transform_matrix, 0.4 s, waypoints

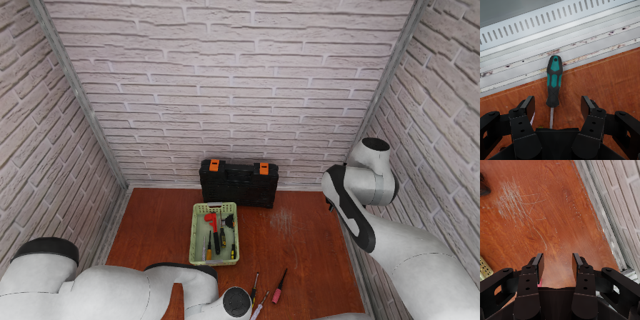R 384 -407 375, 1 0 -100, -44 -90 -1, 36. L 64 -38 121, 0 4 -100, 30 95 4, 57. Camera -121 -52 1157, 69 0 -73, 2 -100 1
right matrix: 0.898 -0.439 0.011 0.384 -0.439 -0.898 0.002 -0.407 0.008 -0.007 -1.000 0.375; gripper: 0.036
left matrix: -0.954 0.301 0.004 0.064 0.301 0.953 0.039 -0.038 0.008 0.038 -0.999 0.121; gripper: 0.057

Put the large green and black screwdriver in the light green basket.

right matrix: 0.909 -0.418 -0.007 0.390 -0.418 -0.909 -0.004 -0.414 -0.004 0.007 -1.000 0.375
left matrix: -0.927 0.375 -0.007 0.046 0.374 0.927 0.037 -0.039 0.021 0.032 -0.999 0.056
